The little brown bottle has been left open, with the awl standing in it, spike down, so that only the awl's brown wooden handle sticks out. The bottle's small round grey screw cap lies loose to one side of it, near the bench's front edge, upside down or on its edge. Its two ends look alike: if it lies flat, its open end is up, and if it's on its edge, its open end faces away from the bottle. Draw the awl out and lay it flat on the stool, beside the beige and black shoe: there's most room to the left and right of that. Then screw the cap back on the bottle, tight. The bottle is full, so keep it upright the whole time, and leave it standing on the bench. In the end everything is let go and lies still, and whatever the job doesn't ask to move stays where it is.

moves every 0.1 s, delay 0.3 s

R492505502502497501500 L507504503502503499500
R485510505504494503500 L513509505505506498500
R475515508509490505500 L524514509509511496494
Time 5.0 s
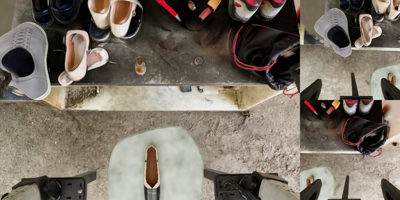C576 R590610294500586551600499501094 L413613292501588547600498502094

R464512512515486507500 L532512513515514494494
R467503512516487506500 L529501514517513495500
R465500516518486507494 L531499517518514494494
R464502520519485508494 L533501520520516494494
R465504517517485508500 L532503517518516494500
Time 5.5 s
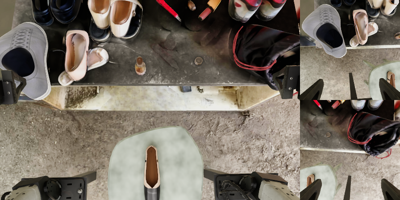C576 R582621294492585551599504510094 L420623292510587548600493493088

R463503518518484509500 L533502518519517494495
R461501520520484509500 L535499521521517493495
R463499517518485509500 L533498518520516494500
R461499518519484509495 L534498518520517493495
R460498519520484510495 L535497520522518493495
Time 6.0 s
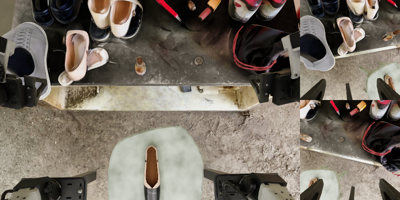C576 R571630298476577559596510526089 L430630296524579557596487477078

R463497516519485509500 L533496517521517494500
R461497516520484510500 L535496517521517494495
R460495518521483510500 L537494518523518493495
R462494516520484510500 L534493517522516493500
R461495517520484510495 L535494517522517493495
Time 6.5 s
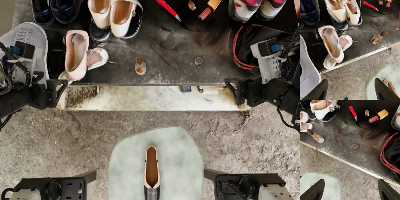C576 R559639302460567562589513543084 L441638300539569561590484460072

R459498518520483511495 L536494518523518492495
R462500516517484510500 L534496517520517493500
R460500515518484510500 L535500516520517493495
R458497516520483511500 L537499517521518493495
R462496513519484510500 L534497514520517493500
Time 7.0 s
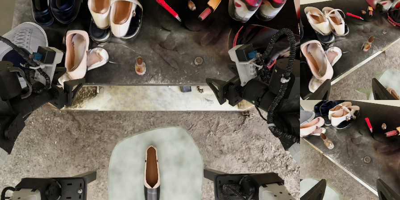C576 R546647306443554562579514560080 L452645304555556562581484443065

R461497513519484511494 L535497515521517492494
R460495514520483512494 L536496515523518492494
R462494512519484511500 L534496512521517493500
R461496510518484511500 L535497512521517493495
R460495510520483512500 L536495512522517492495
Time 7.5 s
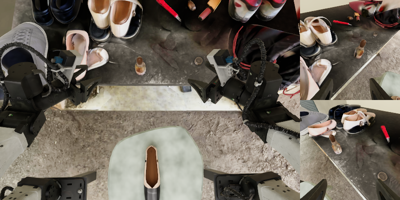C576 R534655311429541557566511574074 L463652309569543559569487429055

R463496508518484511500 L534496510520515493500
R464500509516486510500 L533499510518513494500
R464497511517488510500 L532497512516510494500
R463496513516489510500 L531499513514508495500
R467497513514491509500 L526493513512506495500
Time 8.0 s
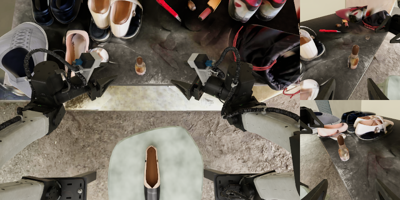C576 R522666314418530548553508585074 L474660313580531552556493418051

R472495512513493508500 L520485514512504495500
R476494511511495507500 L514483513510502496500
R479495508509496505500 L512487512508501497500
R482495507507497505500 L510490510506501497500
R487493506506498504500 L508492509505500497500
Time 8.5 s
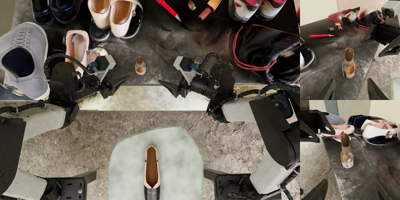C576 R512673318412521544545502589074 L482664316584526548550498414051

R489495507505499504500 L506491508504500498500
R490496507504499503500 L505489507505500498500
R489498507504499503500 L504489507505500498500
R489499506503499503500 L504490506504500498500
R489500506503499503500 L504490506504500498500
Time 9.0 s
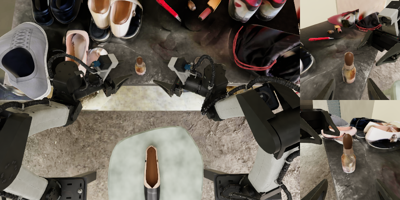C576 R508674319411518542543500590074 L484665317584524548550499413051

R489499506503500503500 L504490506504500498500
R491496506504500502500 L504490506504500498500
R493494505504500502500 L504490506504500498500
R494492506504500502500 L504490506504500498500
R495492506504500502500 L503492505503500498500
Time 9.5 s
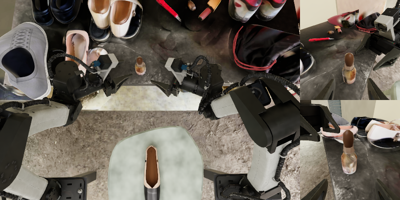C576 R506677319411518541542501591074 L484664317584524548550499413051

R495493505503500502500 L502496503
R495493505503500502500 L501499502
R495493505503500502500
R495493505503500502500
R495493505503500502500
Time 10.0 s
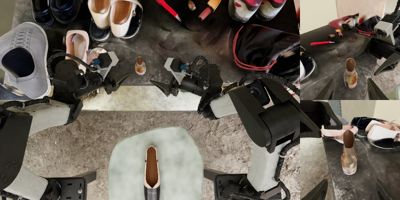C576 R506677319411518541542500591074 L485662318585521548549501413051

R495493505503500502500
R496494504503500502500
R497498502
hold
hold
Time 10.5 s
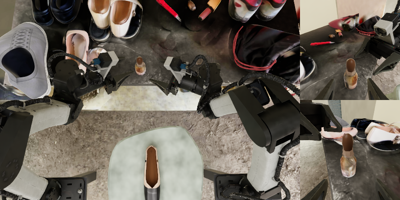C576 R505675321410515541542499591074 L485662318585521548549501413051

hold
hold
hold
hold
hold
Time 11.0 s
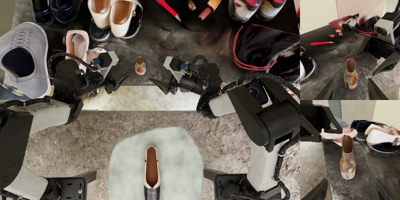C576 R505675321410515541542498591074 L485662318585521549550501413051

R493501502 L507501504
R486503504 L514502508
R480505506 L520503512
R480507507 L520504513
R487507506 L513503510
R490508506 L509503508
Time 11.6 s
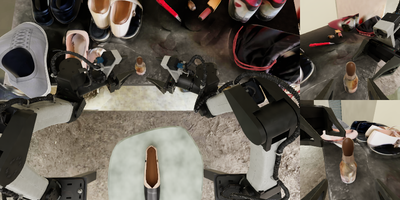C576 R500675322410514541541497591074 L489663320585521548549501413051

R491509505497502499500 L507503507
R490509505497501499500 L507504507
R492509503497501499500 L507504505
R494509503497501498500 L503504503
R494509503496501498500 L501504501
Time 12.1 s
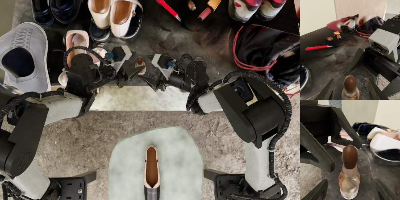C576 R494676324410512541541497591074 L494663324586520548549501413051

R493509503496501498500 L499503501
R493511503496500498500 L499503500
R496513501495500497500 L499503500
R499513501495501497500 L499503500
R501512500495501497500 L499503500
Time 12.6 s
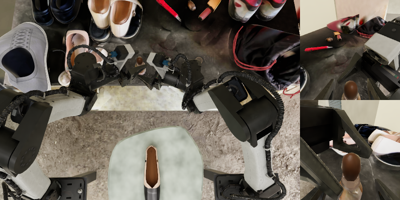C576 R491676325410510541541496591074 L495663324585520548549501413051

R501511499495501497500 L499503500
R501511499495500497500 L499503500
R501511499495500497500 L499503500
R501511499496500497500 L499503500
R501511499496500497500 L499503500
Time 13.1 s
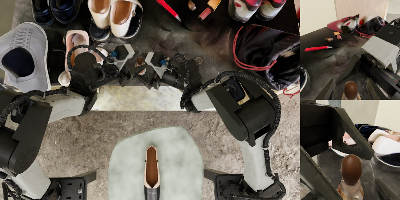C576 R490676326410511542542496591074 L495664324585520548549501413051

R501511499496500497500 L499503500
R501511499496500497500 L499503500
R501510499496500497500 L499502500
R501510499496500497500
R501509499496500497500
R501508500497500498500
R501507499497500498500
R501507500497500498500
R501506500497500498500
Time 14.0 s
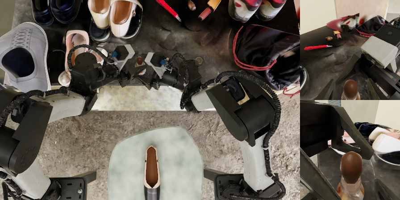C576 R490677326410512542542497591074 L495664324585521548549501413051

R501506500497500498500
R501506499
R501506499
R501506499
R501506500
R501506500
R501506500
R501506499
R501506499
R501505499
R501504500498500499493 L500500500500500500493
R501504500499500499493 L500500500500500500493
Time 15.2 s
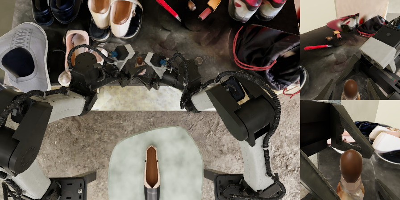C576 R490678326410513542542498591074 L495664324585521548549501413051

R501503500499500499486 L500500500500500500486
R501503500499500499486 L500500500500500500486
R501503500499500499486 L500500500500500500486
R501503500499500499486 L500500500500500500486
R501502500499500499486 L500499500500500500486
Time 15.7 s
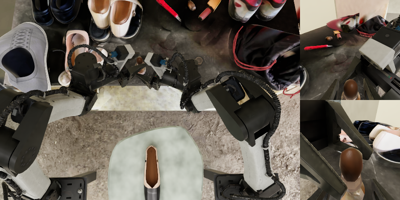C576 R491678325410514541542498591056 L495664324585521548549501413032

R501502500500500499486 L500499500501500500487
R501501500500500500486 L500500500500500500489
R501501500500500500486 L500500500500500500493
R501501500500500500493 L500500500500500500493
R501501500500500500493 L500500500500500500493
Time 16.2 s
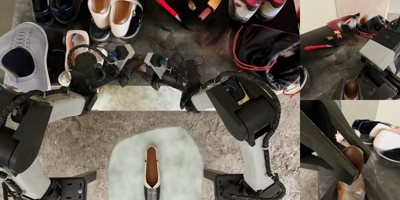C576 R490679325410514541542499591038 L495664324585521548549501413020

R501501500500500500493
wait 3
L500494500
L500488499
L500481499
L500475499
L500460499
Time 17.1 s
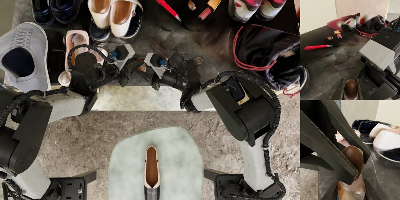C576 R490679325410514541542499591037 L495664324585521548549501413020

L500446499503500499490
L500437500504500499490
L500436499504500499490
L499455498
R500501500500500499533 L498464494500499501490
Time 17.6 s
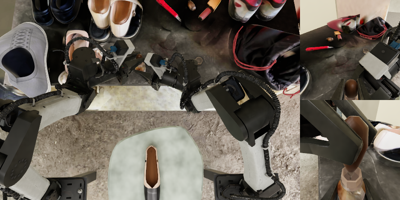C576 R490679325410514541541499591037 L495654325585522548550500413020

R500501500500500499533 L497467492498499502490
R500500500500500500521 L493472483495496506490
L490474475494493509490
R509493496 L487486466491491513490
R518487492 L485500462488489516490
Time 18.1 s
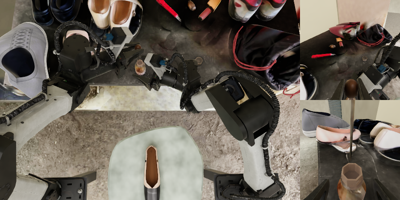C576 R490680325410515541541499591070 L494642324583526549552498414020

R525476488 L481514460485488518490
R529458489503500501500 L478521459483487520490
R526445491503499502500 L477524461483487519490
R520437491504498502500 L477524463484487518490
R515443490503497501500 L479520468486488515490
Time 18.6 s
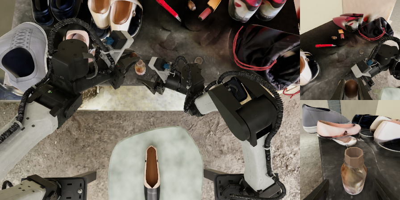C576 R497681322411519542543501590070 L491638312571545554562497421020

R518459491498499495500 L479520467486488514490
R524473493493501490500 L479520464485487515490
R529487497488503485495 L481522461484487515490
R532497499485504482495 L482524461483486514490
R523503498487503485500 L484515473488489510490
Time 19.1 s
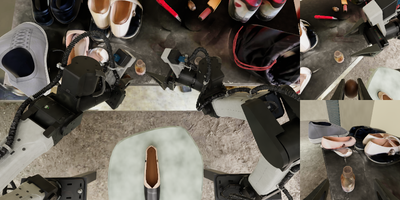C576 R504662322412517544545499589070 L486648300552569550572496431020

R522502499488503485500 L485515475489489509490
R524500500489504484500 L487519474488489509490
R523493502492504486500 L491518475490491508490
R525488503493505486494 L492525474488491508490
R525489501492505485494 L491533473486490509490
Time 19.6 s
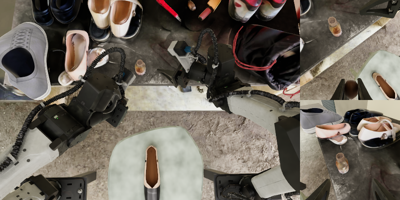C576 R513665322420541543550506587066 L482657288535584541580495441020

R525490501492505486500 L491536472485490510490
R526489501492505486500 L490540470484491510490
R527490499491505485500 L489543468483490511490
R526489499491505485500 L488545467483491511490
R527489498491505485495 L488546465483491511490
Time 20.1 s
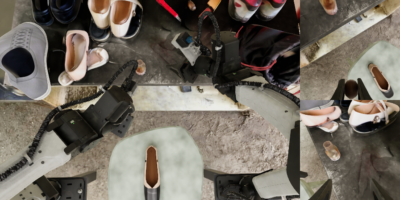C576 R521665325431559542556507582060 L483666279525592530586494449020

R528492497490505485495 L488545465482491510490
R529495496489505485500 L489542465482491509490
R529498496488505485500 L490542464482491509490
R529503495487505484500 L491542461481491509490
R529506494486505484500 L493541462481492508490
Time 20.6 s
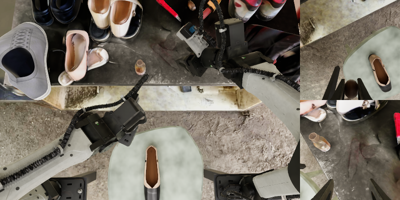C576 R529663328445573541563504578056 L482681270511598515591496459020

R530506493486505484494 L493542464482492507490
R530503493486505484494 L494543466484492506490
R530502493486505484500 L495541468485493505490
R530503492486505484500 L495543472487495504490
R530504491485505484500 L495542478490496503490
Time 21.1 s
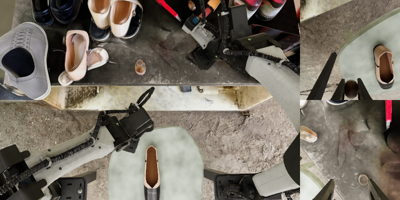C576 R538664331461585534569502573050 L481697261501600497595498469020

R529505489486504485500 L495538481492497502490
R523510489488503488500 L496530484494498501490
R518514488490502491500 L496522487495499500490
R513516489492502493500 L495517488496499501490
R511513492494501494500 L493515488496500501490
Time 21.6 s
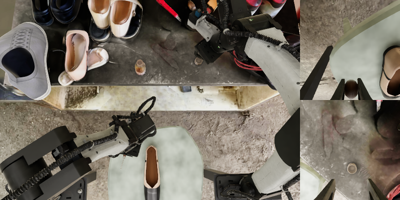C576 R545666334477594526573499568050 L481712256497599488597500474020

R509507493495501496500 L491511487495500502490
R507505493496501497500 L490508486495500503490
R505505493497500498500 L489505486495500503490
R505505493497500498500 L489504486495500503490
R504507493497500498500 L489504486495500503490
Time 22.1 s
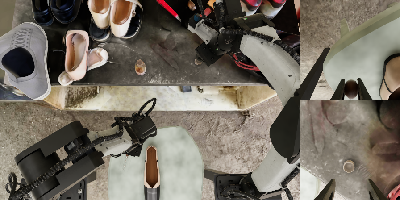C576 R547672333482596521574499567050 L483716256499599488597498475020

R504510493497500499500 L488504485495500503490
R503510493497500499500 L488504485495501503490
R503507494 L487504485495501504490
R503503495 L487504485494501504490
R503501495 L487504485494501504490
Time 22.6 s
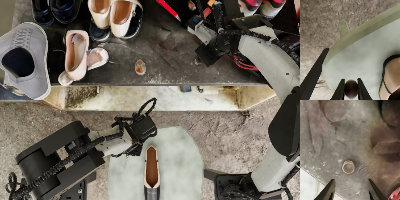C576 R547674333483597520574499567050 L483716256500599489597497475020

R503501495 L487504485494501504490
R503501495 L488503485495501504490
R503501495 L488503485495501504490
R503501494 L488503486495501504490
R503501494 L488503487495500503490
R503500495 L488503488495500503490
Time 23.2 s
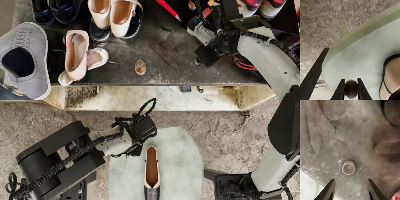C576 R547675333483597520574499567050 L483716256500599488597497475020

R503500495 L488503488495500504490
R503500495 L489502489496500503490
R503500495 L489502490496500503490
R503500496 L489502490496500503490
R503499496 L489502490496500503490
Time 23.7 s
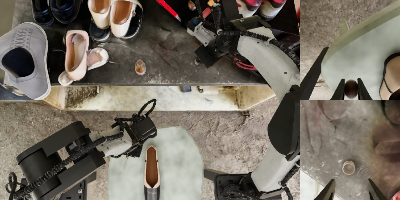C576 R547675332483597519574500567050 L483717255500599487597497475020

R503499496 L489502490496500503490
R503499496 L489502490496500503490
R503499496 L490502491497500503490
R503499496 L493501494498500503490
R503499496 L495500496
R502498497 L496500497
R502497498 L496500496
R502497498 L496500497
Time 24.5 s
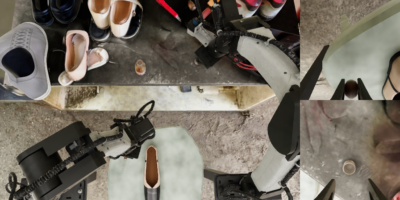C576 R548676332483597519574500567050 L481717254499599485597498475020

R501497498 L496500497
R501496498 L496500497
R501497498 L496500497
R500504499 L496504497
R498510501 L496509497
R498510501 L497508498
R496512503 L500508499
R495514503 L503507502
R495515504 L504508502
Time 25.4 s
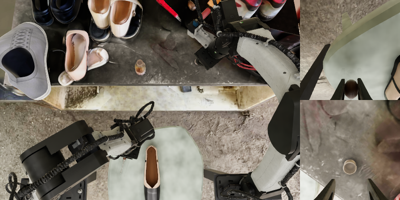C576 R548677331483597518574500567050 L479719252495598483597500475020

R496513503 L505507503
R496511503 L507506504502500497490
R496509503 L507506504502500497490
R495510503 L506507504502500497490
R495511503 L506507504502500497490
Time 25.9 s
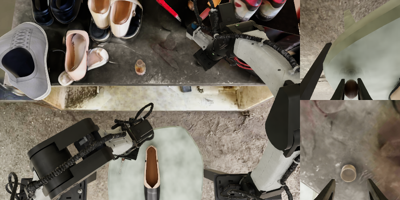C576 R548682332484597518574500567050 L478721252494598483597501475020

R495510502 L507505504502500497490
R495507501 L506503504502500497490
R495505500 L506502503502500497490
R495503499 L506502503501500497490
R495503499 L505501503
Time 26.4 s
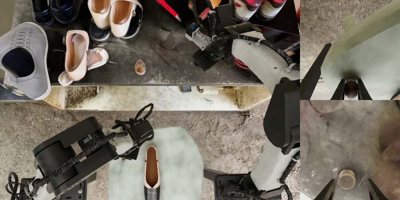C576 R547684333484597518574500567050 L478723252494598483597501475020

R496503499 L505501503
R496503499 L505501503
R495503499 L505501503
R495502499 L505501503
R495502499 L505501503
R495502499 L505501503
R496502499 L504501503
R496502499 L504501503
R495502499 L504501503
R495502499 L504501503
R495502499 L504501503
R496502499 L504501503
R495502499 L504501502
R496502499 L503501502
R496502499 L503501502
R496502500 L503501502
R496502500 L503501501
R496502500 L503501501
R496502500 L503501502
R496502500 L503501502
R497501500 L503501502
L503500501
R499500501500501500494 L503500501501501499523
R499500501500501500494 L503501502501501499523
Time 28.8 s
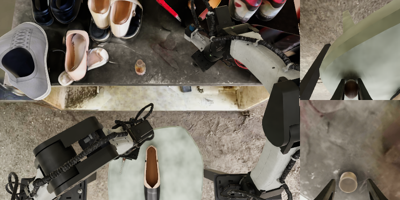C576 R546685333484597518574500567050 L479724252495598483597500475020

R499499501500501500488 L504501502501500498516
R500500500 L500500500500500500500
R500500500500500500504
R500500500500500500509
R500500500500500500505
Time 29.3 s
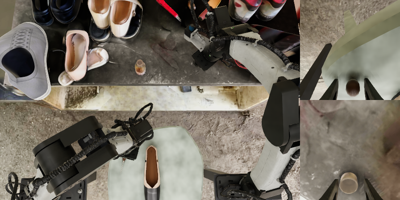C576 R547686333484597518574500567036 L478723252494598483597501476041

hold
hold
R500500500500500500494
R500500500500500500494
R500500500500500500488
R500500500500500500488
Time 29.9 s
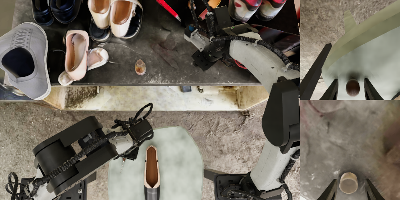C576 R547686333484597518574500567042 L478723252494598483597501476041

R500500500500500500488
R500500500500500500488
R500500500500500500488
R500500500500500500488
R500500500500500500494
